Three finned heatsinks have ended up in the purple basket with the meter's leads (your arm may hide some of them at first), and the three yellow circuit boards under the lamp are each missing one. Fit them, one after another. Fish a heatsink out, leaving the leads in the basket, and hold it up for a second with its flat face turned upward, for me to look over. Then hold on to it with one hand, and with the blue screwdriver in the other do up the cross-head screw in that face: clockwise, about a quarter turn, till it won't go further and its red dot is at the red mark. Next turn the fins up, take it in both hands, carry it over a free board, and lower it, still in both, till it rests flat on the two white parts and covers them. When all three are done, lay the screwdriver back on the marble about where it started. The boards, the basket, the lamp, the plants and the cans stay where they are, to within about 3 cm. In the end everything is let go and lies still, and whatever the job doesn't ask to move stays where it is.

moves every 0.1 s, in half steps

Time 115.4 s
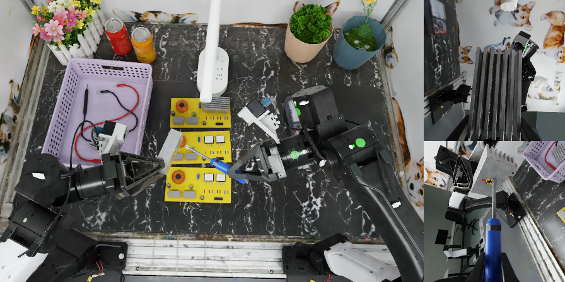C569 R511644288407528475514588546017 L480645293596505527505400501045

R532500523511510493490 L504500481498510499490
R534510531514514488490 L507496468500518498490
R532514531515514486490 L506496466500518498490
R532516529517514484490 L507496470500516498490
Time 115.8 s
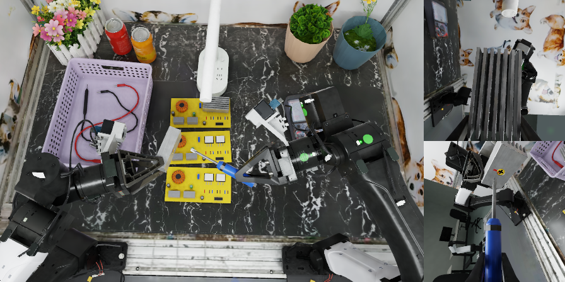C569 R514643287407525473511588546017 L480645293596505527505400500045

R526516531525514477490 L506498474498514499490
R520516532532514472490 L504500483498510499490
R519516535544512467490 L504502489496506499490
R519520537550514461490 L501502494
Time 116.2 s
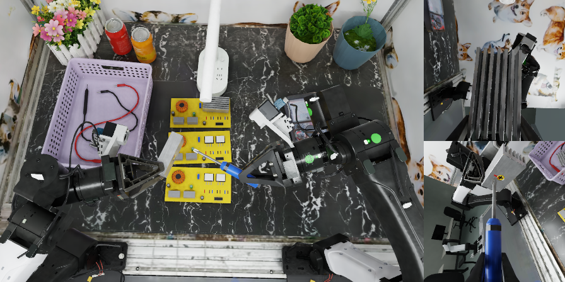C569 R515641286408530475512584554017 L481644290597504523504400500045

R519524535553514456490
R519524537555516456490
R522522540557518455490 L501504504
R525520543559520455490 L501504504
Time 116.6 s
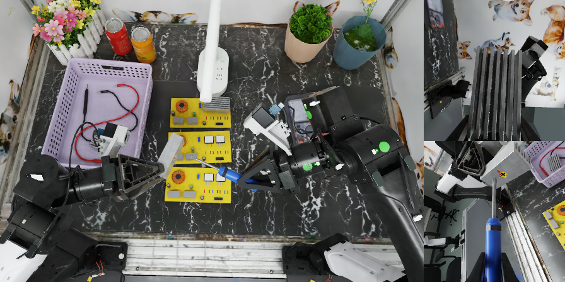C569 R515640283412543479518570569017 L481644290598504522504400501045

R524518548560522457490 L501504504
R527516551560522457490 L499504504
R526512556560524459490 L499504504
R527508559563524460490 L499504504
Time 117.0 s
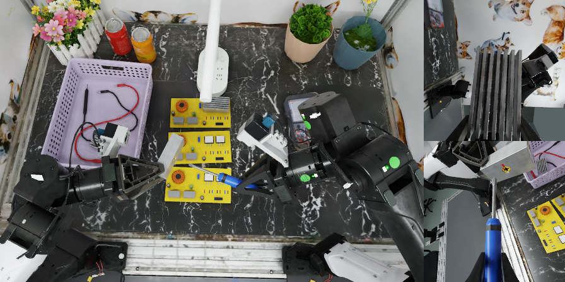C569 R515640281419556486523553582017 L481644290598504522504400501045

R527506559563526460490 L499504504
R527502561563526462490 L499504504
R528498565563528464490 L501504504
R529494569566530466490 L500504502
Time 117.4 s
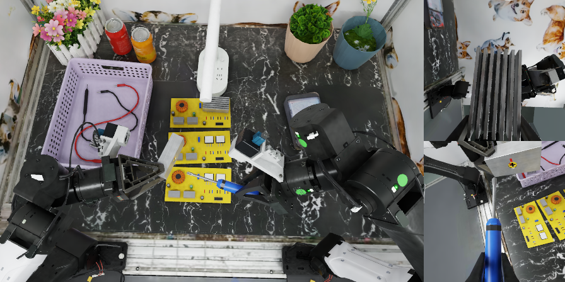C569 R515640279426567495524533591017 L481644290598504522504400501045

R529492571564530468490
R529486571563532471490
R524488574554534477490
R518490576547534483490
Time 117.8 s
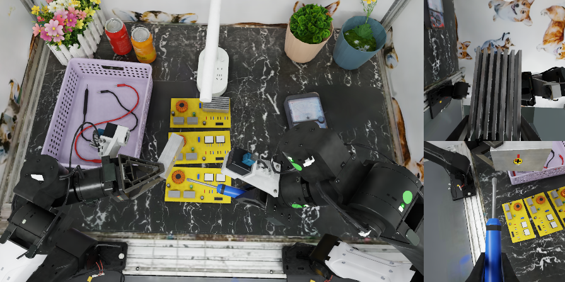C569 R515641278434575505524514596017 L481644290597504522504400501045

R514492577538536489490
R508492576533536492490
R503492573530534497490
R501490574526534498490
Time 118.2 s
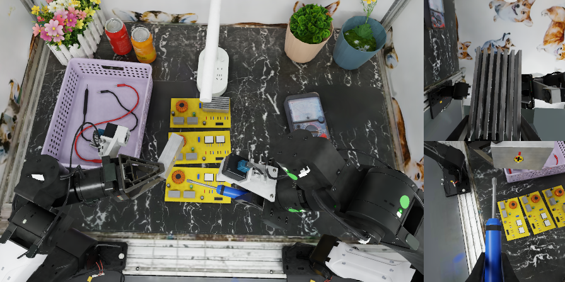C569 R515642278436577509524509597017 L481645290597504522504400502045

R499492574527534500490
R495492573525534500490
R495494573525534500490
R499490574525534500490
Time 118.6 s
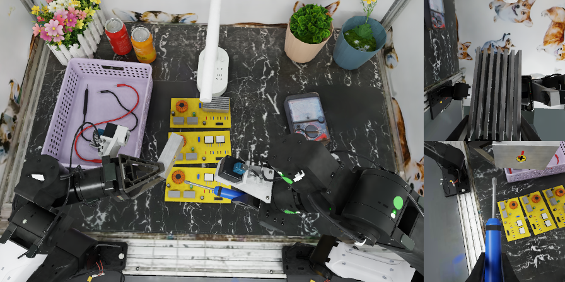C569 R514643277437577510524508597016 L481645290597504523504400502045

R502488576525534500490
R504486575525534500490
R504486575525532500490
R503488573525532500490
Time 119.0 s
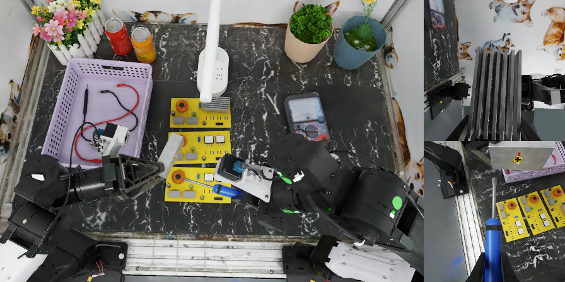C569 R513643279437576512527507596016 L481645290597504523504400502045

R504488569523530501490
R506492560520526499490
R510496549518520496490
R510500535513516495490
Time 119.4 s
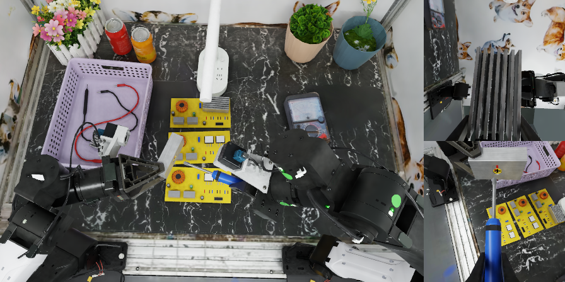C569 R513642284436574521534502594016 L481645290597504523504400502045

R510502524511510493490
R510502514507506496490
R506502509505504497490
R505502503
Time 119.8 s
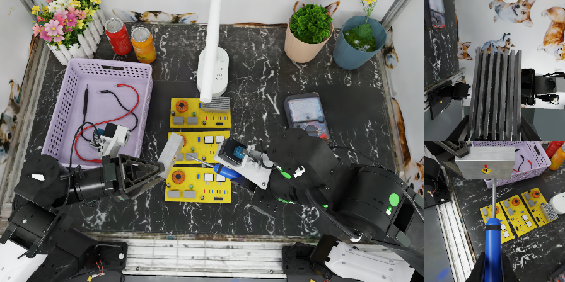C569 R513642286439575526538498593016 L481645290597504523504400502045

hold
R501498496
R501498496
R501498496
R501498496
R501498496
hold
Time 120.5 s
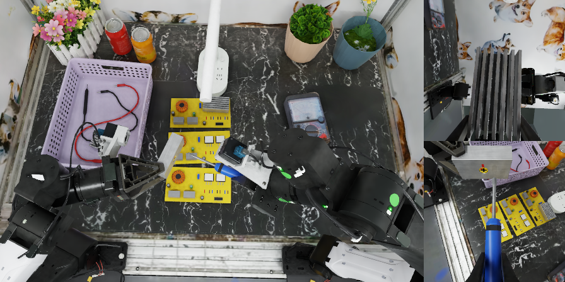C569 R514642287439575527538498592016 L481645290597504523504400502045

hold
hold
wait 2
R492510500500498508490
R486518501502496516490
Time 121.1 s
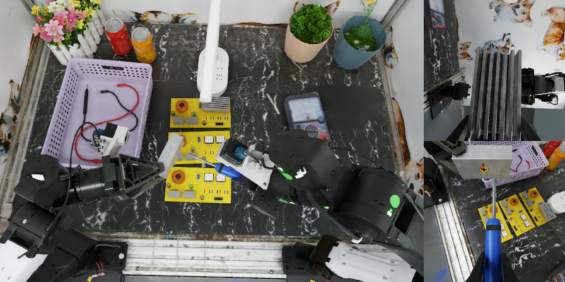C569 R514643286439574527538498592016 L481645290597504523504400502045

R484514500502496518490
R476500502504496516490
R467486502503496514490
R467490502502498510490
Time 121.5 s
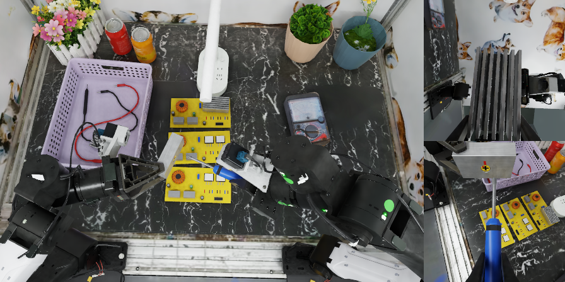C569 R513645286435570528537498593016 L481645290597504523504400502045

R471498499499498506490
R471506499
R476506502
R478506501
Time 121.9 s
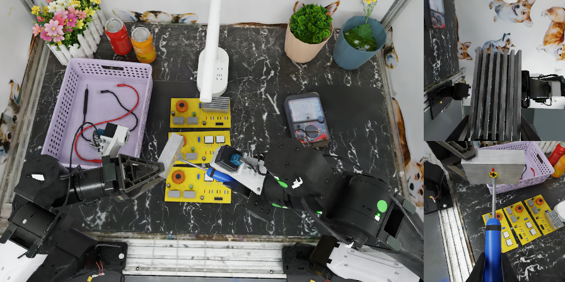C569 R510645285433570526536499593016 L481645290597504523504400502045

R480504503
R484504504
R487504505
R489504505
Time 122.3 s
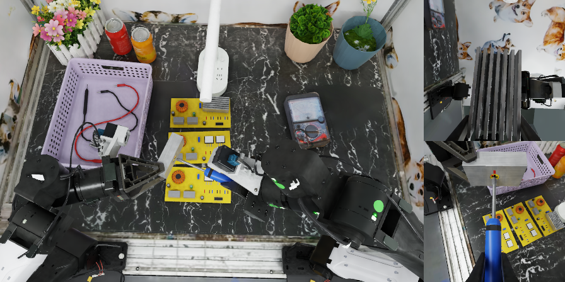C569 R509645285433569526536499593016 L481645290597504523504400502045

R491502504
R490502502
R490502502
R490502502
R494500501
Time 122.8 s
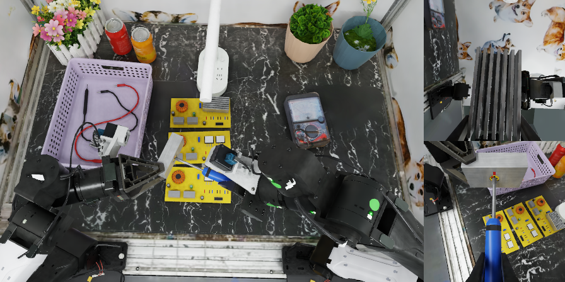C569 R508646286433569526536500593016 L481645290597504523504400502045

hold
hold
hold
R500502500
R498504500
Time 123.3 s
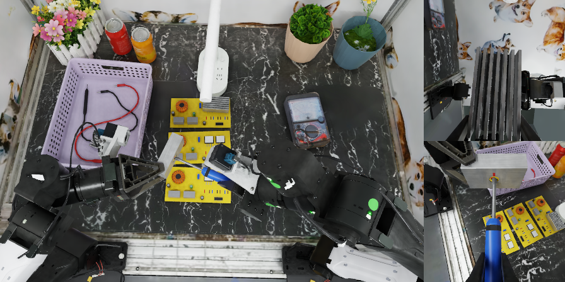C569 R507646286433569526537500593016 L481645290597504523504400502045

R498506500
R498506500
hold
R500502500
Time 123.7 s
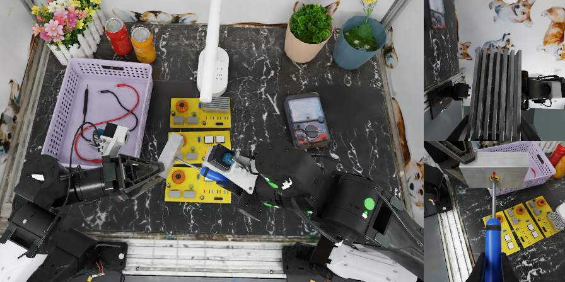C569 R507647286433569526537500593016 L481645290597504523504400502045

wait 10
R500502500
R496500501
R494500501
R490500502
R488500503496500501490
R486500503492500502490
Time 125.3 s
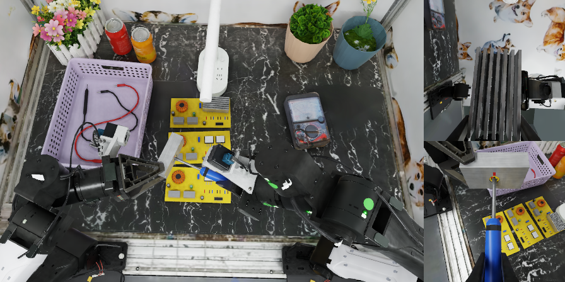C569 R507647286433569527537500593016 L481645290597504523504400502045

R486500501483498506490
R485500499475498508490
R485498495466496512490
R484498494462494515490 L501496498
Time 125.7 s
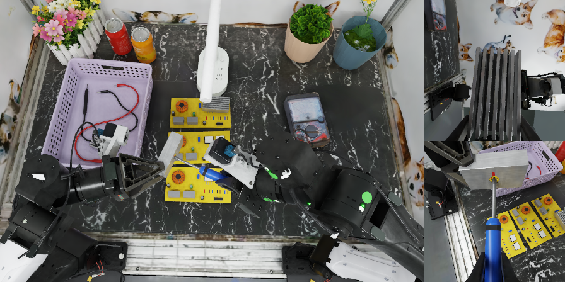C569 R506647287430569520537510592016 L481645291597505524504400502045

R484496494459494516490 L501494496
R484496492459494516490 L501496496
R484496492457494517490 L501496496
R486494491457492517490 L502494493
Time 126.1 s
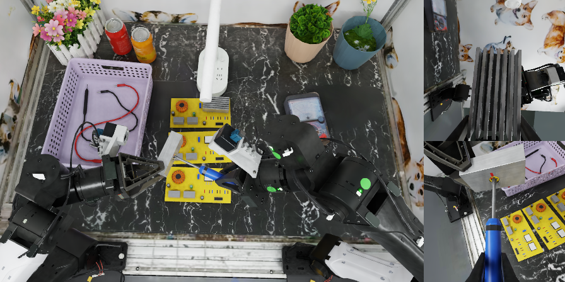C569 R506647287425566508535530589016 L480645291597505525504400503045

R486496491455492517490 L502494493
R486496491455492517490 L502494493
R486496493466494512490 L502494493
R486496493477494508490 L501494494
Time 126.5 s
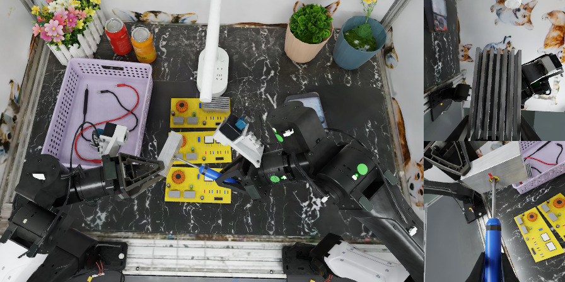C569 R506647286421561496532546583016 L480645291597505524504400503045

R486498495487494505490 L501494494
R487498499491496504490 L501494494
R487498499493496504490 L501494496
R487498499493496504490 L501496496
